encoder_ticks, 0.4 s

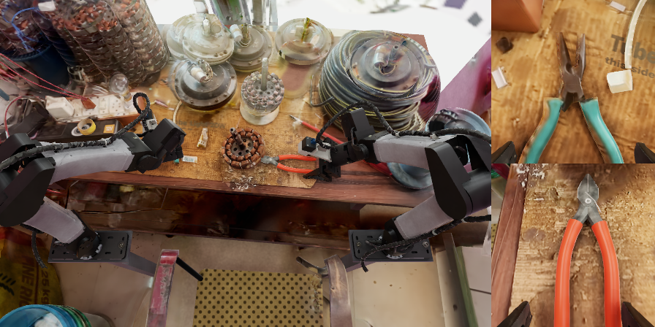R joints 22 91 34 -10 -40 -54, 227 -195 28, 4 70 -71, 99 -9 -3, 70. L joints -45 93 44 -22 -29 -53, 279 237 38, 55 14 -82, 23 -97 -1, 92. Camera -149 -19 909, 40 0 -92, 0 -100 -1
2294,3084,2435,1933,1598,1435,70,1538,3102,2550,1798,1715,1442,92

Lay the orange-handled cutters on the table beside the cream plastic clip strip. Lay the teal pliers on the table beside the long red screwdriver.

2312,3117,2424,2012,1623,1472,70,1560,3147,2538,1857,1723,1465,93
